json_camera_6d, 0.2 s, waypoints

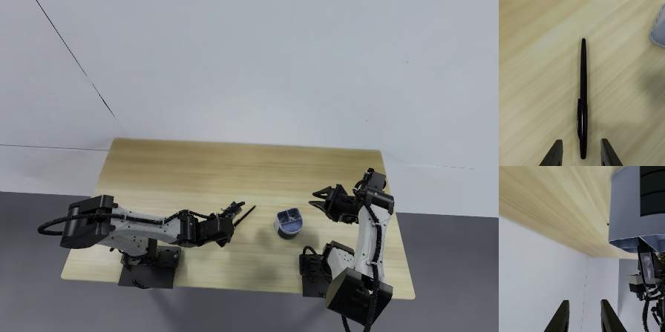R 214 109 867, -67 -5 74, -46 81 -37, 28. L -71 215 952, 43 3 90, 71 60 -36, 34. Camera 979, 1 -50 -86
{"right": {"position": [0.214, 0.109, 0.867], "rotation": [0.578, 0.587, 0.567, -0.461, 0.808, -0.366], "gripper": 0.028}, "left": {"position": [-0.071, 0.215, 0.952], "rotation": [0.551, -0.799, -0.239, 0.715, 0.600, -0.359], "gripper": 0.034}}

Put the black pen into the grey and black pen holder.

{"right": {"position": [0.214, 0.109, 0.868], "rotation": [0.579, 0.585, 0.568, -0.461, 0.809, -0.365], "gripper": 0.028}, "left": {"position": [-0.067, 0.205, 0.949], "rotation": [0.535, -0.791, -0.299, 0.715, 0.612, -0.340], "gripper": 0.034}}
